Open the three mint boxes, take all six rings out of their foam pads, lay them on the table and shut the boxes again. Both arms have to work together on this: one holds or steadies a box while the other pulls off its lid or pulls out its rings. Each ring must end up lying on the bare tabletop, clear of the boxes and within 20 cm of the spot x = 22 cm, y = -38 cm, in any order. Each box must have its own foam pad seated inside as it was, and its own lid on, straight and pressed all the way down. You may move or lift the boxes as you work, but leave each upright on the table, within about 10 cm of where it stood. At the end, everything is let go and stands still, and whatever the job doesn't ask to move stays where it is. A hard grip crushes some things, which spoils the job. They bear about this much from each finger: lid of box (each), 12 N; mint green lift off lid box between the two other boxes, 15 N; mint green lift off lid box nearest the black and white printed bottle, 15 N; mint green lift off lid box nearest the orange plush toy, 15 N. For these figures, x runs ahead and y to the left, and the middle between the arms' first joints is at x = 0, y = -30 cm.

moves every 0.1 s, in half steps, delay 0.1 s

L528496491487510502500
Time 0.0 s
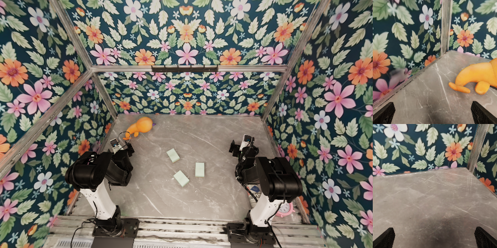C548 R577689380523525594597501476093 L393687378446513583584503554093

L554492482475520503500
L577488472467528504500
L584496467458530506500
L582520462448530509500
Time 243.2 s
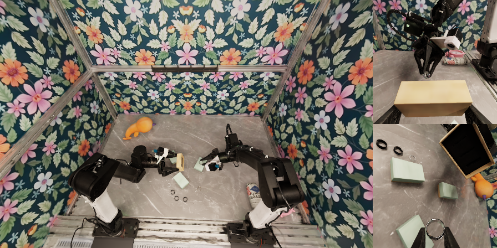C548 R516687348412548505470437571021 L487675342600506499499498400076

R526514505475510493500
R528514505475510493500
R527514507475510493500
R527514507475510493500
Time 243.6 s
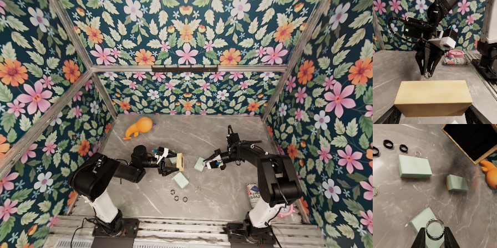C548 R520690348415553502470449581021 L487675342600506499499498400076

R536522505469512492500
R542530504463514489500
R551534501458516486500
R551536499456514484500
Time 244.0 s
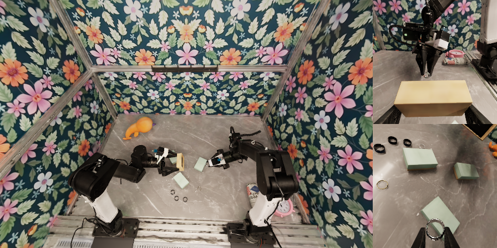C548 R526695348419559498472465590021 L487675342600506499499498400076

R551534497456512484500
R552536495456512484500
R544538492462508485500
R534538490468506488500
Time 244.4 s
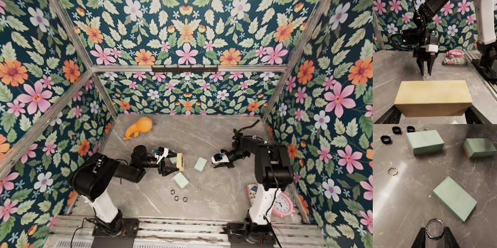C548 R534701349425566489475487596021 L487675342600506499499498400076

R520526492477504492500
R509524494486502497500
R504520499494504501500
R502522502
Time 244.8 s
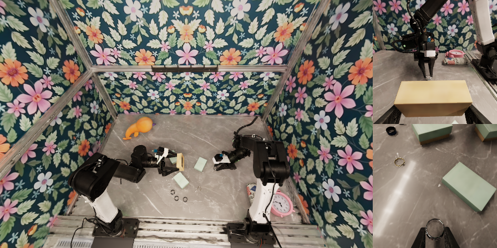C548 R536705347429568484474496596021 L487675342600506499499498400076

R500518502
R497520504
R496522501499502504500
R494524501
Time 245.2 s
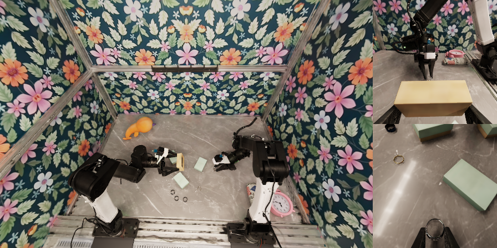C548 R537707347429568484474496596021 L487675342600506499499498400076

R494526501
R494522501
R496516501
R496510501
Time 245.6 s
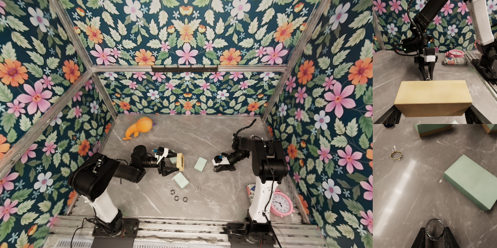C548 R537709347429568484474496596021 L487675342600506499499498400076

R496508501
R496508501
R494508499
R494508499
R496508499
R496508499
R494508499
R494508499
R496508499
R494508499
R494506499
R496506499
R496506499
R494506499
R494506499
R494508499
R494508499
R494508499
R494506499
R494506499
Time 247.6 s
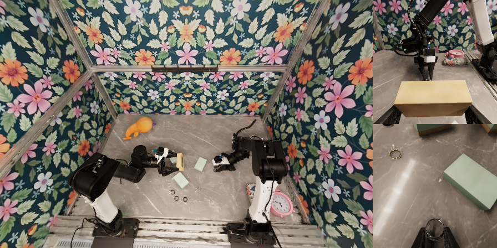C548 R537710347429569484474496596021 L487675342600505499499498400076

R496506499
R496504499
R496504499
R496504499
R496504499
R496504499499502504514
R496502501499502504514
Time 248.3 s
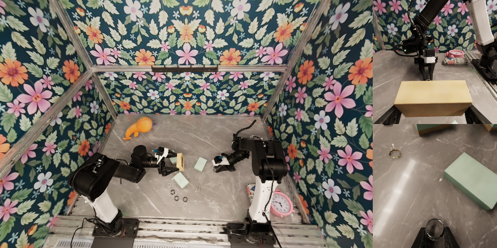C548 R537711347429569484474496597024 L487675342600505499499498400076

R495498503501502504509
R495498503
R495498503
R496496501
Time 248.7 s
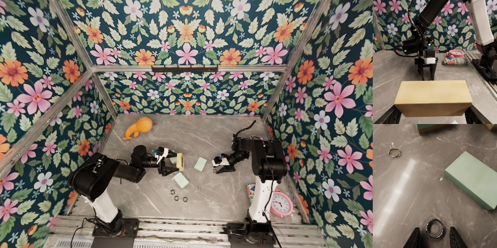C548 R537711347429569484474496597033 L487675342600505499499498400076

R503484505497504504500
R513472507493508503500
R521460508491510502500
R524450511491510502500
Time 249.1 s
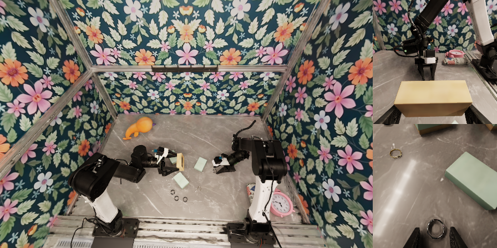C548 R537710347429568483475497597033 L487675342600505499499498400076

R510452512497512493500
R492456511503514482500
R477460512503522472516
R466466516503530464516
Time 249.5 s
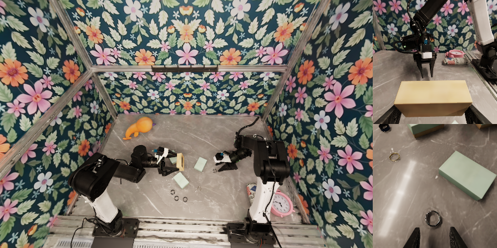C548 R538706348431571486481501598037 L487675342600505499499498400076

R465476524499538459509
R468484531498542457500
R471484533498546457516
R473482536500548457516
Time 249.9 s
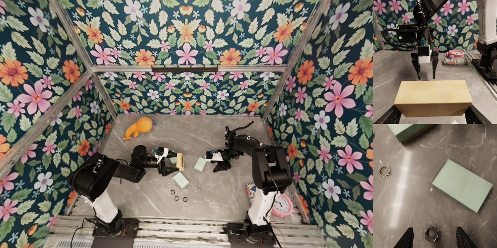C548 R530703348447584491496507600056 L487675342600505499499498400076

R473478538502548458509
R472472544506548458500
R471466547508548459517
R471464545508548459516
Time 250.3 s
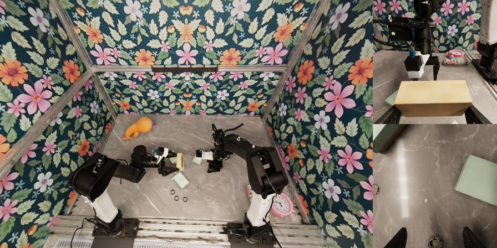C548 R524703350465594496515509598071 L487675342600505499499498400076

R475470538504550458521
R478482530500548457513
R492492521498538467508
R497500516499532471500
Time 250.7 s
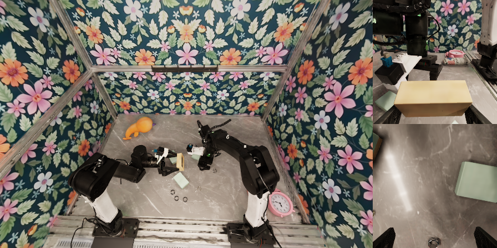C548 R518700354481598501532505594092 L487675342600505499499498400076

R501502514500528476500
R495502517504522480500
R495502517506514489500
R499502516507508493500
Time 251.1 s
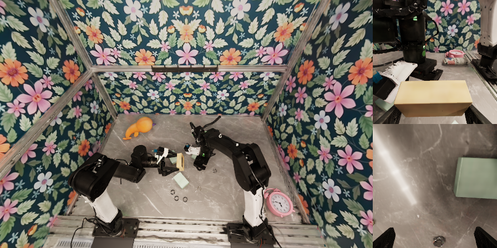C548 R517702354494600500544503590092 L487675342600505499499498400076

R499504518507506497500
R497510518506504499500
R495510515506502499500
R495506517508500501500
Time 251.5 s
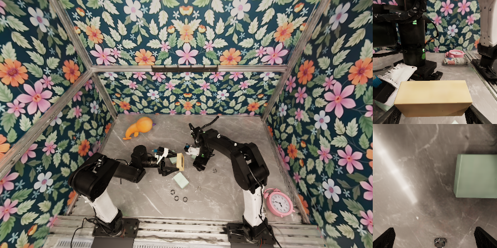C548 R518704354495600499546503589092 L487675342600505499499498400076

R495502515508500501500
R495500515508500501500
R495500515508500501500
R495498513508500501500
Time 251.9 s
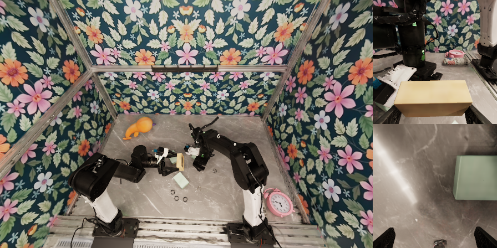C548 R518704354495600500547502588092 L487675342600505499499498400076

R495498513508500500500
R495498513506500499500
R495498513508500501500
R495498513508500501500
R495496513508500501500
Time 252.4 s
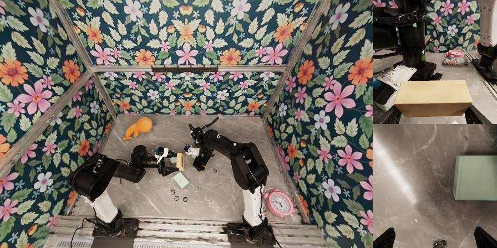C548 R518704354496600500547502588092 L487675342600505499499498400076

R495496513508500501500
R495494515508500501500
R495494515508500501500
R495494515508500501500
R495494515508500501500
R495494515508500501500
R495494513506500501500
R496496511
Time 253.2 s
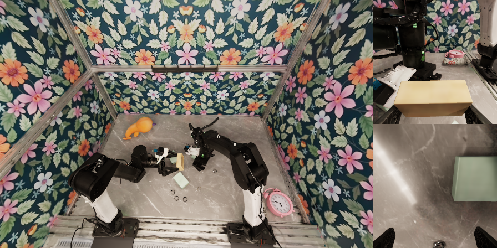C548 R518704355495600501547501588092 L487675342600505499499498400076

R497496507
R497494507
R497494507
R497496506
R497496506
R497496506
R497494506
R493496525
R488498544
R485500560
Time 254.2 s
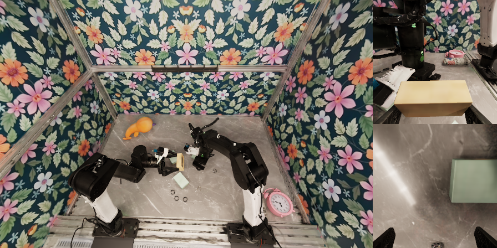C548 R516704358495600503547500588092 L487675342600505499499498400076

R491502559
R497502550
R502500541
R506500534
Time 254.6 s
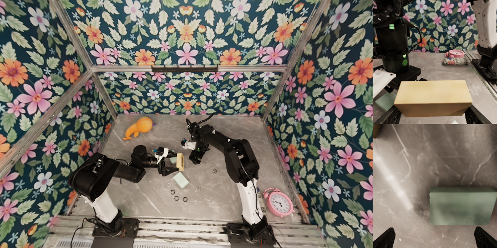C548 R513705366494600504547499588092 L487675342600505499499498400076

R509500518
R507500516
R508500514
R507500520
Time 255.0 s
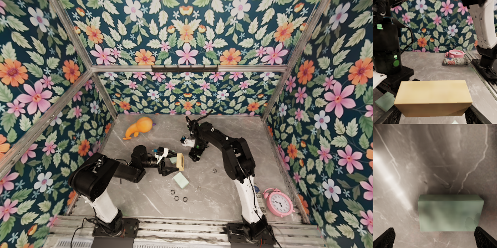C548 R512705371494600504547499588092 L487675342600505499499498400076

R508502520
R509502518
R509502518
R508502512
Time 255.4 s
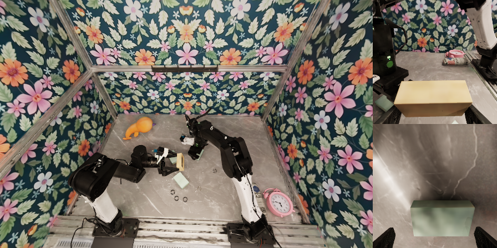C548 R511705374494600504547499588092 L487675342600505499499498400076

R509500508
R512500502
R512500502
R509500504
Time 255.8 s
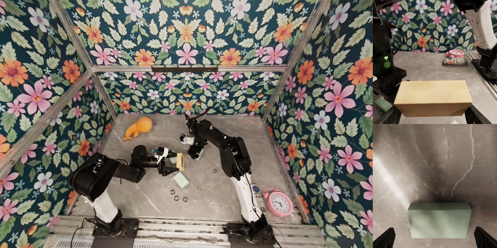C548 R511705374494600503547500588092 L487675342600505499499498400076

R509500504
R509500504
R509500504
R509500504
R509500504
R509500504
R509502504
R506502501
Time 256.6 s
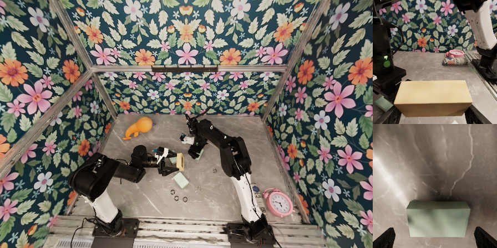C548 R512705375495600503546500589092 L487675342600505499499498400076

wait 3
R504506501
R508512501500502500500
R508518501
R508524501
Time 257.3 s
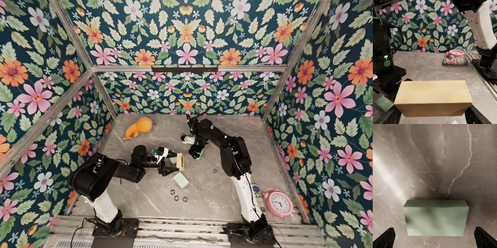C548 R513706375495600503546500589092 L487675342600505499499498400076

R506524499
R502526498
R502528498
R502524498
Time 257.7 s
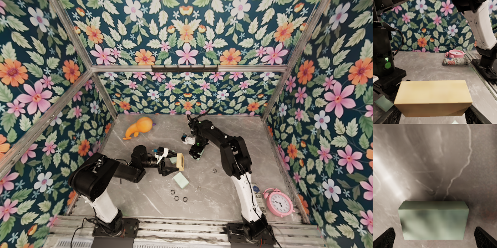C548 R513708375495600503547500588092 L487675342600505499499498400076

R500526498
R500526498
R501524496
R501520496
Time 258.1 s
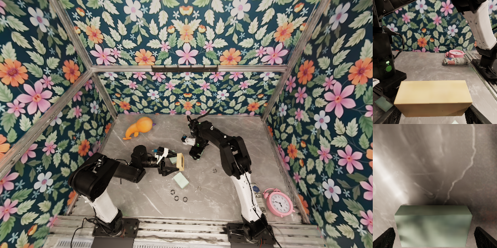C548 R513710375495600503547500588092 L487675342600505499499498400076

R500514498
R500512498
R501512496
R501512496
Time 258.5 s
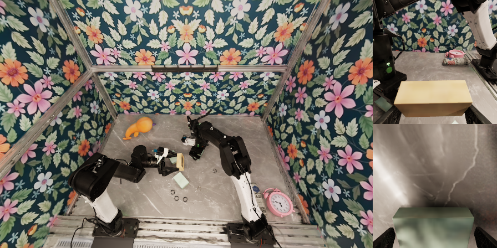C548 R513710375495600503547500588092 L487675342600505499499498400076

R501512496
R501512496
R501512494
R501512496
R501512496
R501512494
R501512496
R501512496
R501512496
R501512496
R501512496
R501510496
R501506496
hold
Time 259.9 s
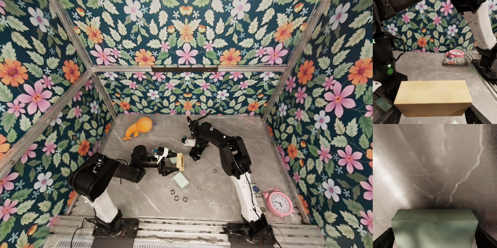C548 R514712375495600502547500588092 L487675342600505499499498400076

hold
hold
hold
R500498500500502500487
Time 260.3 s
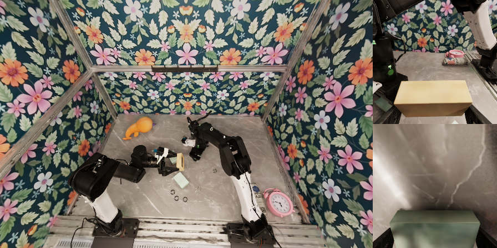C548 R514712374495600502547500588092 L487675342600505499499498400076

R500498500500502500487
R500498500500502500492
hold
hold
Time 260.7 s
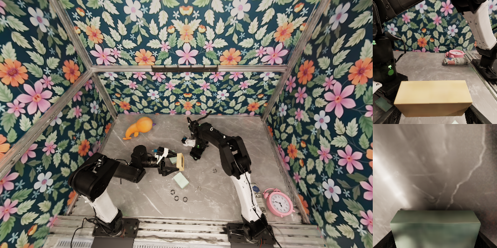C548 R514712374495600502547500588081 L487675342600505499499498400076

hold
R500474500
R500452500
R499432496
R497414495504500503500
R495412485505492517500
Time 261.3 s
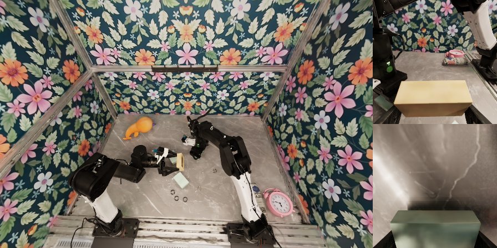C548 R514708374496600501548501588081 L487675342600505499499498400076

R492408476507486530500
R484406466508480544500
R478412467511478551500
R471420468512474555500
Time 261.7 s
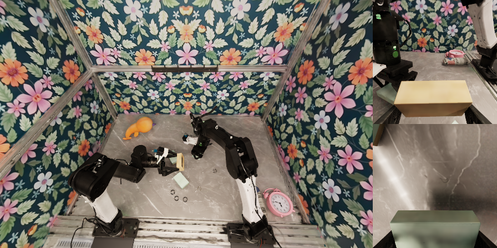C548 R514699369483598501543507590081 L487675342600505499499498400076

R465424469514472557500
R461422470514472557500
R461418470515472560500
R461416468515472560500
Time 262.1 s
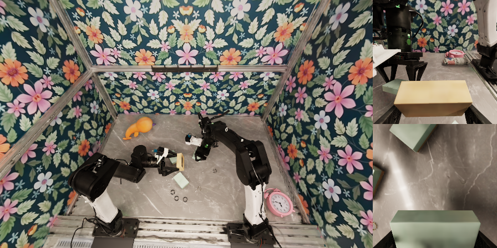C548 R512693362461592499531515594081 L487675342600505499499498400076

R463414467515472560500
R464414465515470562500
R464412463517470562500
R467412459517472562500
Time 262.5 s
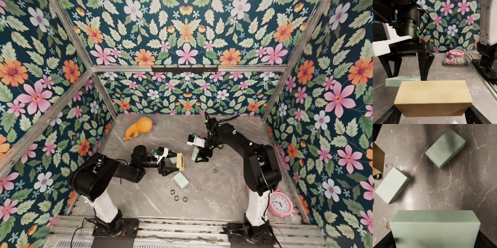C548 R510687357442582496520518596081 L487675342600505499499498400076

R467410457517472562500
R467408457517472562500
R469408458517472562500
R469412458515472562500
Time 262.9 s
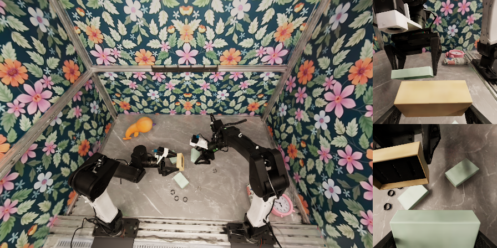C548 R506679351423563491503518598081 L487675342600505499499498400076

R469416458515472562500
R465428467513478549500
R466440473513484537500
R467448482511490527500
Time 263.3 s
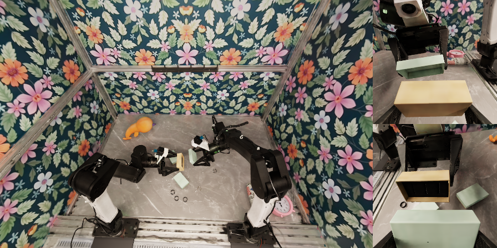C548 R503674347413548485492515598081 L487675342600505499499498400076

R476452485510494520500
R474458487509494516500
R476464489508496514500
R474468489506496513500
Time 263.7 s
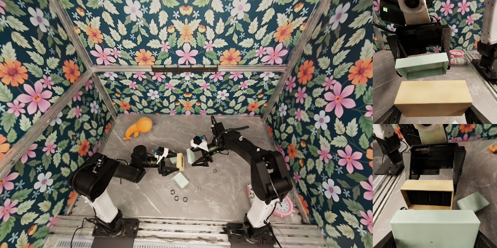C548 R500673346411544485489512599081 L487675342600505499499498400076

R474468489506496511500
R477466492506496511500
R483464493506496511500
R487466492506498511500
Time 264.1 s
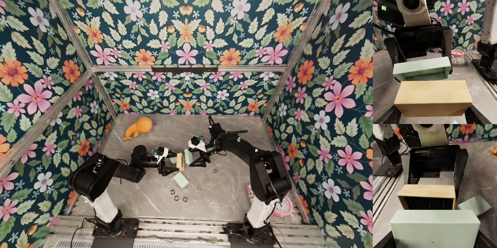C548 R498673346411543485489512599081 L487675342600505499499498400076

R492466490504498511500
R492466490504496509500
R492464490506496509500
R492464490506496509500
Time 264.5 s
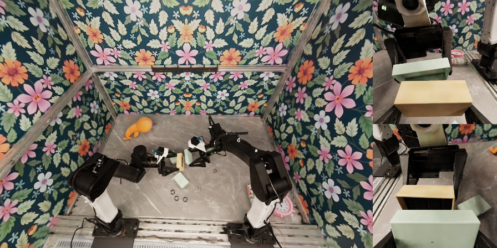C548 R498674346411543485490513599081 L487675342600505499499498400076

R492464490506496509500
R492464490506496509500
R492464490506494509500
R492464490506494509500
R491468492506496509500
R493470495506496509500
R493470493504496509500
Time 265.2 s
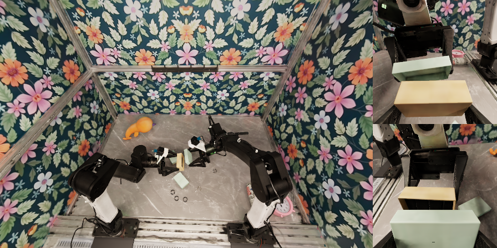C548 R497673346411542485489512599081 L487675342600505499499498400076

R493472493505496507500
R493474493505496507500
R493474493505496507500
R493474493505496507500
R495474495505496507500
R495474495505496507500
R495476495503496507500
